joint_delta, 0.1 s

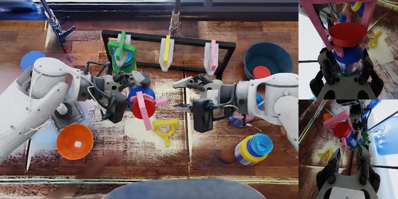R joints -31 -40 45 -103 -65 -54 3, 448 -48 243, 19 91 -36, 79 8 61, 51. L joints 23 -49 -28 -81 108 -41 47, 471 39 184, 2 -92 -38, -59 30 -75, 83. Camera 166 20 893, 38 0 -92, 0 -100 0

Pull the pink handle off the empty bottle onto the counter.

R478514505492392513388504 L444495542516539513546490
